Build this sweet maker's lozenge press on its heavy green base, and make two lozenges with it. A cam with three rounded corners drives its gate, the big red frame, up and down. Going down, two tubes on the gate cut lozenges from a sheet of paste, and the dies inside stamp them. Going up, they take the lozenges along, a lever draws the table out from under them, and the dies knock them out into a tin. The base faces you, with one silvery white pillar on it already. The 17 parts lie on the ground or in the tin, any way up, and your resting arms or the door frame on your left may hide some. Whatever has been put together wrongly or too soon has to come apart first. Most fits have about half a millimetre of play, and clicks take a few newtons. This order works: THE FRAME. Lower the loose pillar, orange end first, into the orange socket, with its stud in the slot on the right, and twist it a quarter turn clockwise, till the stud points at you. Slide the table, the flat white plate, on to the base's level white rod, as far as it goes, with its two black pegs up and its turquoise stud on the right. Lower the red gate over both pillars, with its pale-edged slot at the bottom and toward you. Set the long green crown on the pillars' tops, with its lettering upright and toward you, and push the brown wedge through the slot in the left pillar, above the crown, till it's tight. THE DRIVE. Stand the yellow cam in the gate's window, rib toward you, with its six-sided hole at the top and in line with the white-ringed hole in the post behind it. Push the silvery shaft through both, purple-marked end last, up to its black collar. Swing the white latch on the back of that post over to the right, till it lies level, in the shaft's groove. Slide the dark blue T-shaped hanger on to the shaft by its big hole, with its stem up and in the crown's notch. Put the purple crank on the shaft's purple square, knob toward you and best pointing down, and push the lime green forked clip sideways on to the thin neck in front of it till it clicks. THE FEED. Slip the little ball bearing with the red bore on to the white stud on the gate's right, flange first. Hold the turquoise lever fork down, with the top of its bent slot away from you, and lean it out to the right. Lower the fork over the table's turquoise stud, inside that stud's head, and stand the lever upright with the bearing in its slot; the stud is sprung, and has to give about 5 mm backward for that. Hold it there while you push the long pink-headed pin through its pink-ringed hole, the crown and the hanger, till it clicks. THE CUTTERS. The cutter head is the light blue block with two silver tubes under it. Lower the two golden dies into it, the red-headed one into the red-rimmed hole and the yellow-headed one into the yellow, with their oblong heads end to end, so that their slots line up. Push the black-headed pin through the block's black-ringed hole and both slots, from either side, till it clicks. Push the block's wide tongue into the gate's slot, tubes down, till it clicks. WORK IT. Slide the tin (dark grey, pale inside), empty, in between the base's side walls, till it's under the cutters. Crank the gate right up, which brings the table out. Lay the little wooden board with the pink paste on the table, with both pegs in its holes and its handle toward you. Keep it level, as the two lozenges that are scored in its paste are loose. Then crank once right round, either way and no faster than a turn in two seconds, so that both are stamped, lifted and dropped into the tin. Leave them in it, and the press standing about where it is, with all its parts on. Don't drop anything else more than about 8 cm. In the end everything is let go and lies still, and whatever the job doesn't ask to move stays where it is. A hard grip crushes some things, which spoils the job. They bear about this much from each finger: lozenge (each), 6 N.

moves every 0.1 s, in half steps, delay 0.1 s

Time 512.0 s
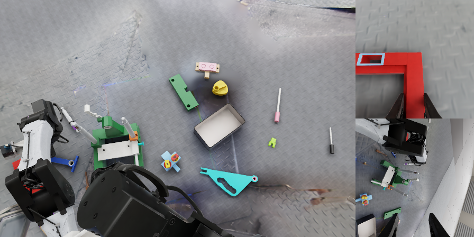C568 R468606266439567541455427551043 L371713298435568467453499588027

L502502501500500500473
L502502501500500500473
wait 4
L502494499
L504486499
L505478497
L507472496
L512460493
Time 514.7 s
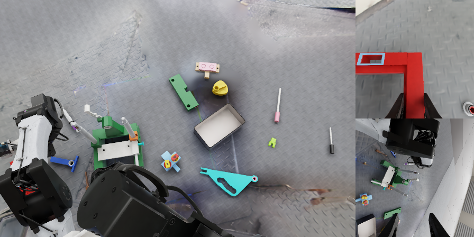C568 R468606266439567541455427551043 L377701296436569466452499588027

L496506499
L498506499
L498508499
L499510498
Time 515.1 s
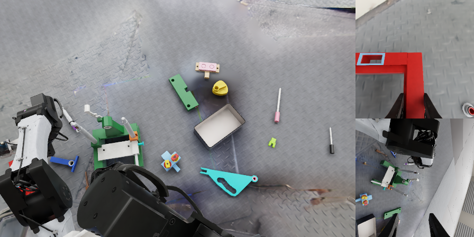C568 R468606266439567541455427551043 L377700296435568466452499588027

L501512498
L501512498
L501510498
L501510498
R499512516507492496500 L501510498
R498524530515482492500 L500510500
R495534540520474487500 L500510500
R490536541525466486500 L500508500
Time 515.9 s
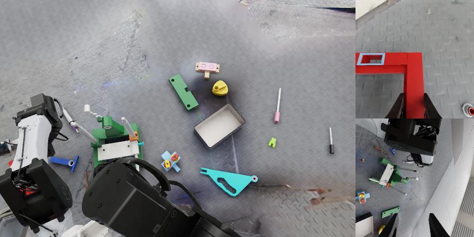C568 R469608269440567543452427548043 L377700296435568466452499588027

R485534537527462487500 L501504498
R483532537528458489500
R483520522521466493500
R485508508513474498500
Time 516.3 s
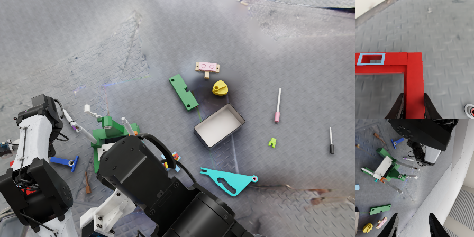C568 R469614276439568542442426534043 L377701296435568465452499588027

R487498496508482500500 L500478521504508499490
R491500493504488499500 L501454542508516500490
R495502495502492499500 L501448546510518501490
R495504495500492500500 L505430564514524502490
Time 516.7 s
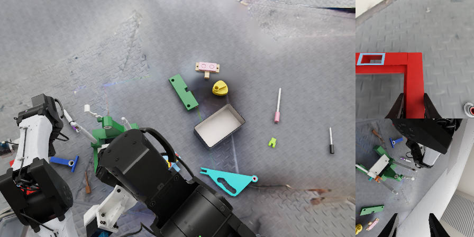C568 R468614277437566541439425527043 L377701297435568467454500589027

R497504495 L505410578518528503490
R499504496 L505392591520532504490
L503400576520526504490
L510406580518530503490
